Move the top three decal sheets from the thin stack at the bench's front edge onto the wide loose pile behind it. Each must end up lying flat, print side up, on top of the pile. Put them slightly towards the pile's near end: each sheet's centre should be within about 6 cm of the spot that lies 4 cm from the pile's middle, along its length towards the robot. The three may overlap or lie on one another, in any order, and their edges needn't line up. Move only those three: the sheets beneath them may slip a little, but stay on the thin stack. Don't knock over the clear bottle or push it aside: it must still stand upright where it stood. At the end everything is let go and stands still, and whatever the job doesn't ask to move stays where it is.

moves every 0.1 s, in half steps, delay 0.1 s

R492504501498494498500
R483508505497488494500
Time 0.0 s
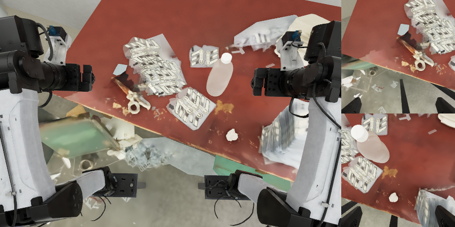C570 R570628321499590544600502498095 L436628326502589546600500495094

R459520511492472487486
R438532516487456482486
R419546523482440475476
R409552527479430469483
R403556527478424463476
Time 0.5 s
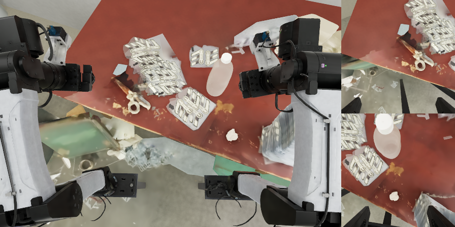C570 R556634323496594535596493529066 L436628326502589546600500495094

R403554527478422463484
R408554531480422461476
R410552534480422463484
R419566541476426461477
R428582546471428460485
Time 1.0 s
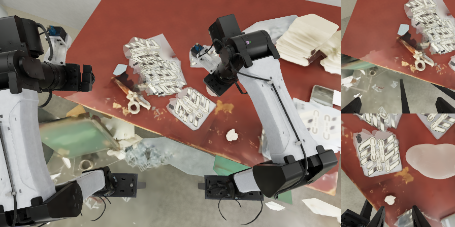C570 R534648330502598518565485575029 L436628326502589546600500495094

R448602553467438461481
R462612557465446461489
R481612560466456465490
R491610556466462467500
R511600543469472472493
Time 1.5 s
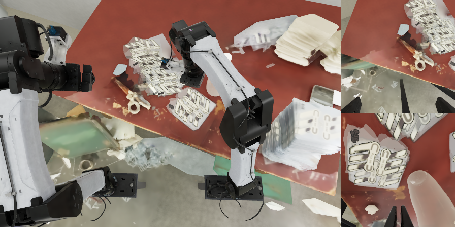C570 R524673344520598501534492594003 L436628326502589546600500495094

R527590528470480476500
R541574516471490482500
R551562512473496486500
R548546507478498489500
R540534496480498491500
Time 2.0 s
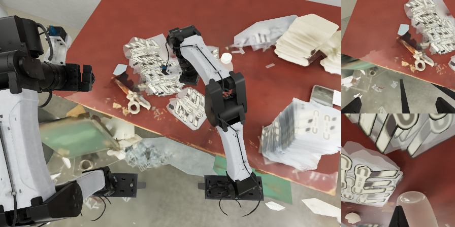C570 R528690351529595490528502596000 L436628326502589546600500495094

R523516490485496494500
R514504488489496494500
R510498486489498496500
R508498487491498495500
R508500485489498496500
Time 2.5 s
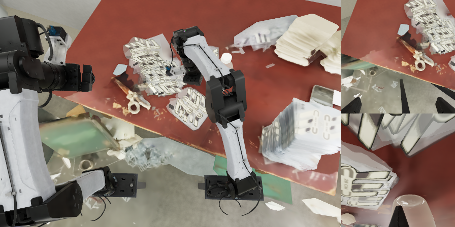C570 R530692352529595488528503596000 L436628326502589546600500495094

R509502482489498496500
R508502485491498495500
R506500489493500495500
R505500493
R501500496
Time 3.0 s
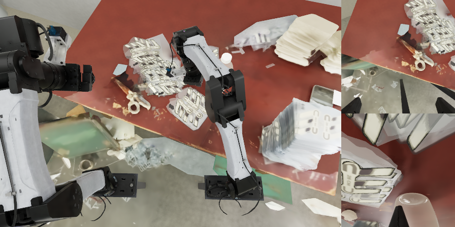C570 R531692350531594484527507596000 L436628326502589546600500495094

hold
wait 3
R503506504
R507512505504500499500
R507522505
R505532505
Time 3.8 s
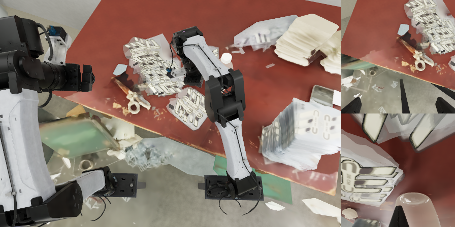C570 R532693349533593483527508596000 L436628326502589546600500495094

R502530510509500503500
R500530512509500503500
R500522512509500503500
R499512516511500502500
R498508514509500503500
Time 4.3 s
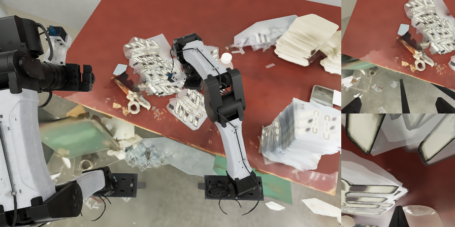C570 R532699349533593483527507596000 L436628326502589546600500495094

R500506510507500503500
R500502510507500503500
R499500508
R499498508
R501498506
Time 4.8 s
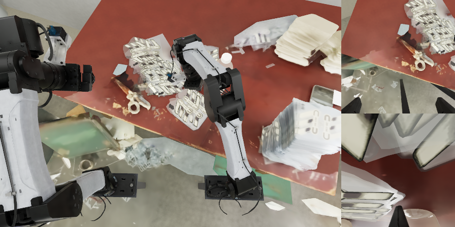C570 R532700350533593485527506596000 L436628326502589546600500495094

R501498506
R501494506
R499490506
R499488504
R498488502
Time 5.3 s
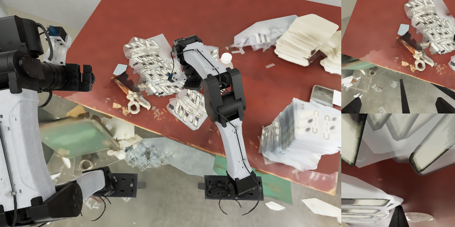C570 R532701350533593485527506596000 L436628326502589546600500495094

R498488502
R498492500
hold
hold
hold
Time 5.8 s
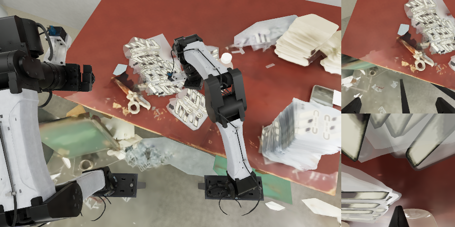C570 R532700351532594487527504596000 L436628326502589546600500495094

R500500498498500500536
R500500498498500500536
R500500498498500500524
hold
hold
hold
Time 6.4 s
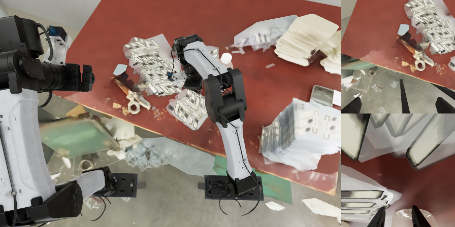C570 R532700350532594486527505596035 L436628326502589546600500495094

hold
hold
hold
hold
hold
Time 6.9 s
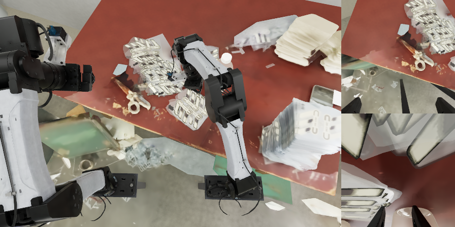C570 R532699350532594486527505596035 L436628326502589546600500495094

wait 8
R500504500500500500519
R500504500500500500519
R500502500500500500510
hold
hold
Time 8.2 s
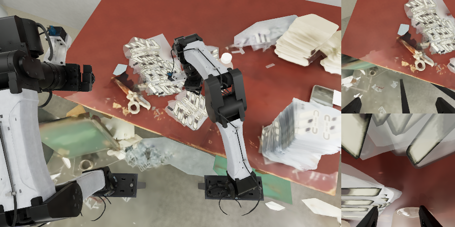C570 R532699350532594486527505596054 L436628326502589546600500495094

hold
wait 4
R500502500500500500483
R500502500500500500483
R500502500500500500490
hold
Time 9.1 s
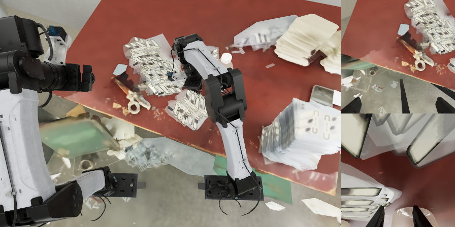C570 R532699350532594486527505596038 L436628326502589546600500495094

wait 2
R500502500504512497500
R500502500508524497500
R500502500508522497500
R500502500506516497500
R500502500502510498500
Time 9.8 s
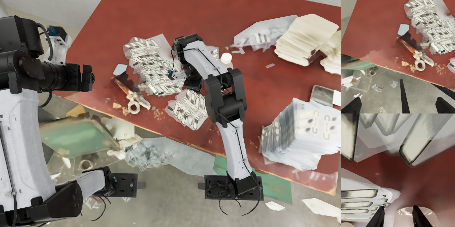C570 R532699351532594486533502594038 L436628326502589546600500495094

R500502500502506498500
hold
R500502498500504500522
R500502498500504500522
R500502498500502500513
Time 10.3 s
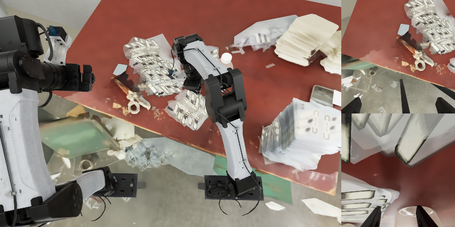C570 R532699351532594486536501593058 L436628326502589546600500495094

hold
hold
hold
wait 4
R500502500500500500536
R500502500500500500536
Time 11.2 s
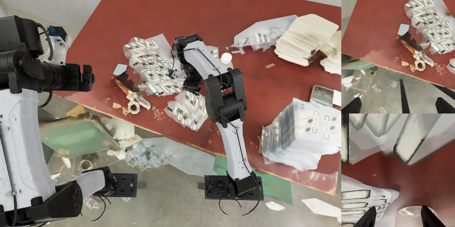C570 R533699351533594487536501593075 L436628326502589546600500495094

R500502500498500500520
hold
hold
hold
hold
hold
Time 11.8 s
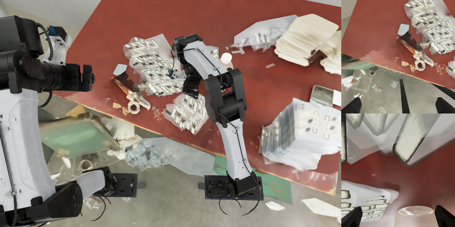C570 R533699351533593486536501593094 L436628326502589546600500495094

hold
hold
hold
hold
R498500500498492502500
R498500498494482503500
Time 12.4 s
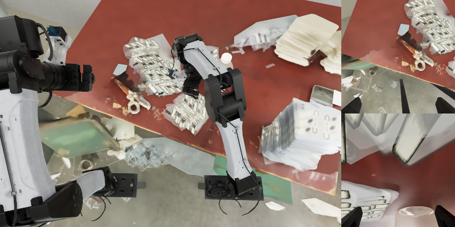C570 R533699351533593486536501593094 L436628326502589546600500495094

R493502497493482505500
R491502495493484507500
R487502494493486509500
R485502494494488511500
R489502496495492509500
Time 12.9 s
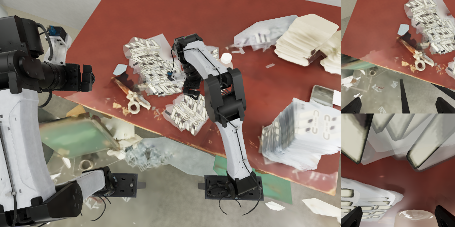C570 R531700350530594484529507596094 L436628326502589546600500495094

R493500497499494504500
R496500499
hold
hold
R496486501502498500491
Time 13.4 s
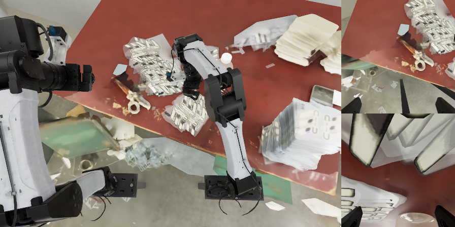C570 R530700350528595484527509596094 L436628326502589546600500495094

R494472503504498499491
R486442490519500495471
R477410479537502490476
R456396438568506483482
R437386421602510478494
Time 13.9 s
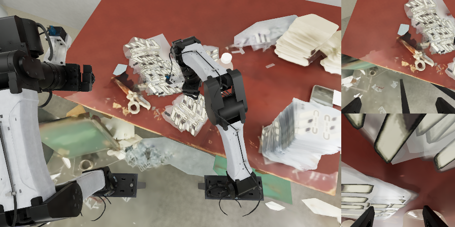C570 R528695342533594490526502597060 L436628326502589546600500495094

R427394408624514476492
R421406421638520478495
R428418428643526481492
R438420425645530483495
R452448427638528488494
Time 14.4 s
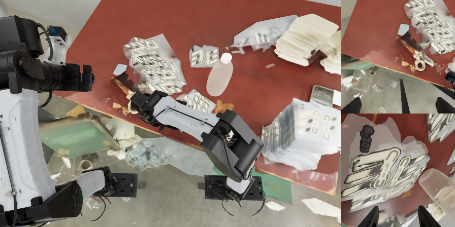C570 R510683316549572549518437576049 L436628326502589546600500495094

R466484426628526488500
R482520452600520490500
R485536472579512498500
R491524493557504505500
R493502509538500512500
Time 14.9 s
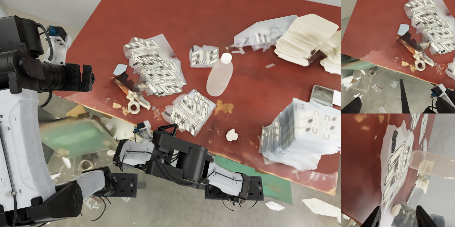C570 R507694304562536570513408536046 L436628326502589546600500495094

R493480517526498512500
R492476515517496507500
R492478513513496504500
R494478513512494502500
R492478513510494500500
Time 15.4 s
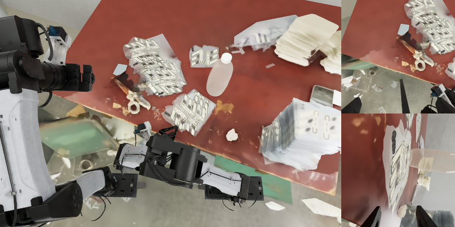C570 R506694304561534571519406529046 L436628326502589546600500495094

R494478513510494500500
R496480511508496499500
R495484507506496499500
R497488505
R498492502
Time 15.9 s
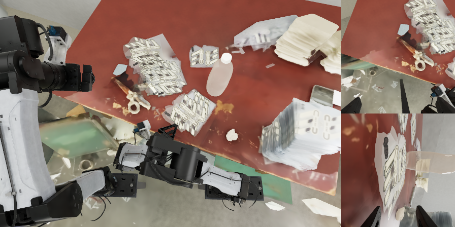C570 R506692306560531574517405525046 L436628326502589546600500495094

R500496500
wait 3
R502510502
R505522503
R512528512
R518534522
R528532536
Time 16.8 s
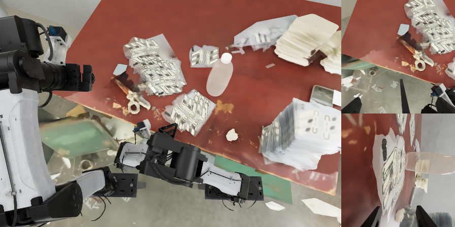C570 R507693308560530574518405525046 L436628326502589546600500495094

R532526546
R527518544
R516510538501496506500
R500506524501494506500
R492506513503494506500
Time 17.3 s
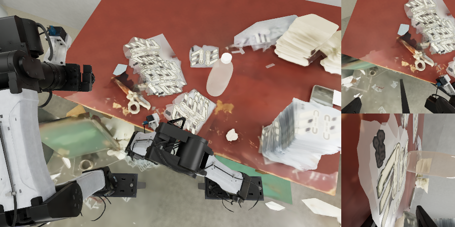C570 R514696315562531572517405526046 L436628326502589546600500495094

R491506507503494504500
R494504503
R496504503
R496504503
R496502501
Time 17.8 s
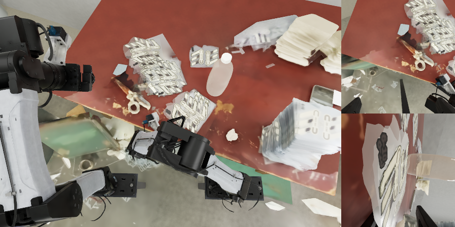C570 R514697315560531574517405526046 L436628326502589546600500495094

R496500501
hold
hold
hold
hold
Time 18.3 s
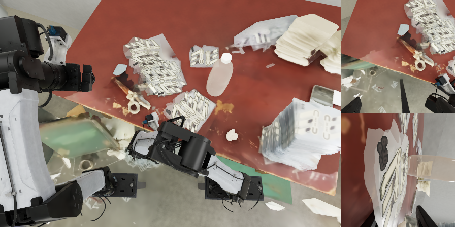C570 R513697315559531574518405525046 L436628326502589546600500495094

R502502502
R502504502
R503504504
R503502504
R503500504500500500468
R502498502500502500468
R502488502500502500469
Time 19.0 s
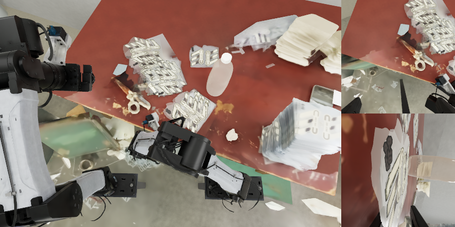C570 R513697316559531575518405526015 L436628326502589546600500495094

R503478504500502500485
R503466504
R504464501
R506462501
R506458499495504497500
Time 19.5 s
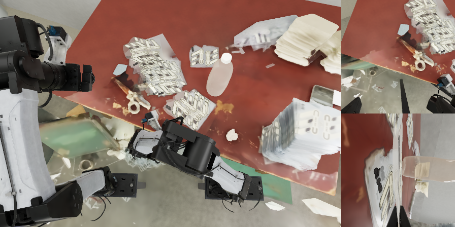C570 R513691316558530576519405524003 L436628326502589546600500495094

R506452499495504497498
R504446499495502497498
R504450499495502497498
R504456499495504497498
R504472499495504495498
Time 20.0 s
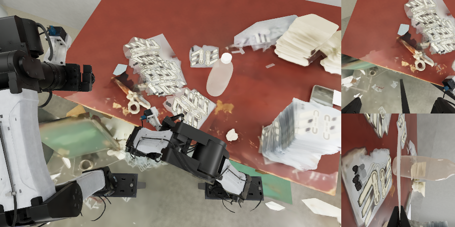C570 R513682316558531576519405524003 L436628326502589546600500495094

R504484499495504495498
R506492499495504497498
R504494499
R502496500
R502496500
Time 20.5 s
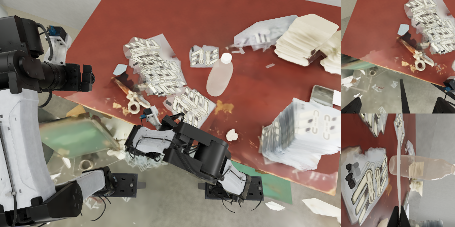C570 R513681316558530575517405524003 L436628326502589546600500495094

hold
hold
hold
hold
hold
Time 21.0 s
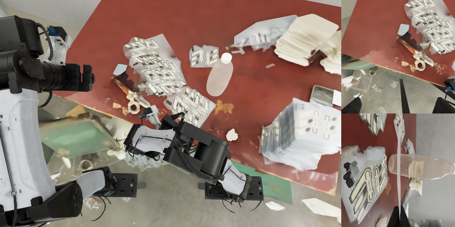C570 R514680316560531574517405526003 L436628326502589546600500495094

hold
hold
R491500507500492500498
R482498513498484500498
R459494533496462503498
R437492550496444501498
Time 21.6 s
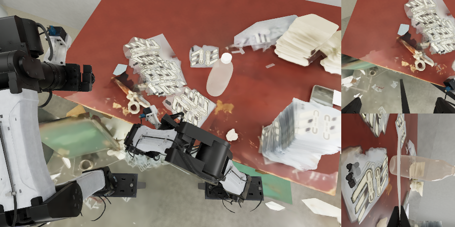C570 R512680317555534576517406529003 L436628326502589546600500495094

R415488578496426503498
R393484604498414502498
R390486639500406502498
R389482669498396502498
R395478693501394506498
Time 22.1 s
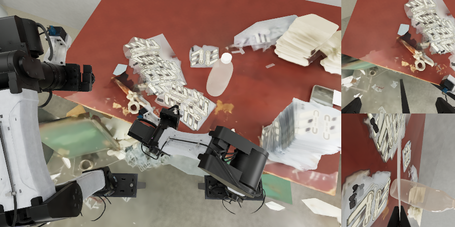C570 R507684328531543585506410544003 L436628326502589546600500495094

R398470711506392511498
R403478695514402512498
R410504660519414507498
R410518597521434503498
R414518546517450503498
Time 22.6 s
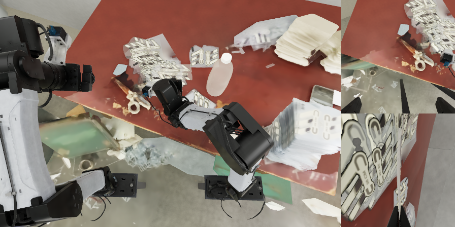C570 R502686360498546589496411546003 L436628326502589546600500495094

R433514515511464502498
R452514506506474501498
R464514502504482501498
R470514501502484502498
R474514500502486502498
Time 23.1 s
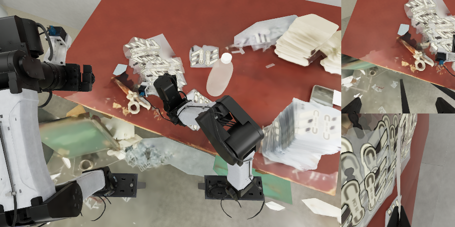C570 R497686362489543589492410543003 L436628326502589546600500495094

R474514500502488502498
R480514499502490502498
R485512496500492500498
R491510493498494498498
R495510493
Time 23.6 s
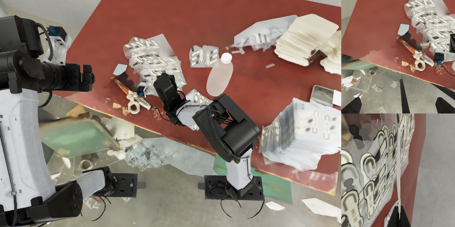C570 R494687363484541590492409540003 L436628326502589546600500495094

R497510492
R499510494
R499510494
R499510494
R499510494
R499510494
R499508494
R499508494
R499508494
R499508496
R501508496
R501506496
R500506498
R502506498
R502504498
R502504498
R502504498
R502504498
R502504498
R502504498
R502504498
R502504498
R502506498500500500540
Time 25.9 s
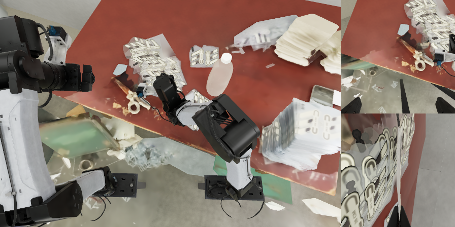C570 R493687363483541590491409540003 L436628326502589546600500495094

R502508498500500500540
R507492493505504503540
R512452502518510511532
R518458475516510510525
R524470450511508508510
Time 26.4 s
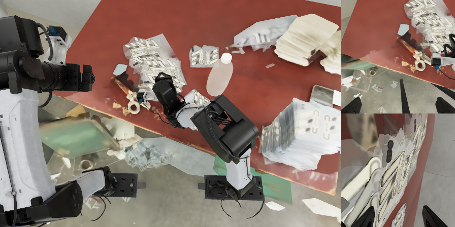C570 R493691357480545587487411543071 L436628326502589546600500495094

R528452435509510507505
R532426432509512507500
R533382438509514509508
R531334455516518514506
R529304477523522521507
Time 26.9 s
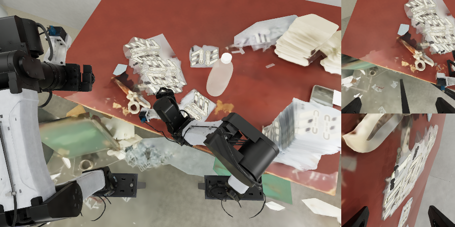C570 R495686337478553582477416549080 L436628326502589546600500495094

R532316483523524521500
R530362495521524517500
R526388508519524515500
R520408523521524517500
R515410532523522521500
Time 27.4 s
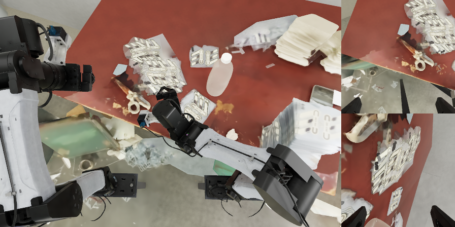C570 R498673329480555581476417550083 L436628326502589546600500495094

R508404537528522526500
R504400540529520528500
R502398540531520530500
R501396542531520530500
R500404538529518528500
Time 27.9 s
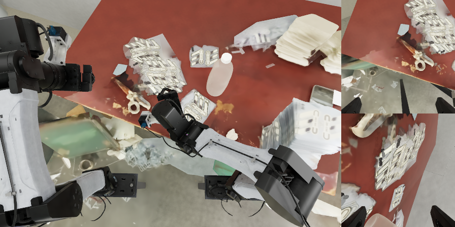C570 R499670330482554582478416550083 L436628326502589546600500495094

R499424533524514525500
R499454522517510518500
R499474516512506510500
R495484509507502507500
R495492505505500505500
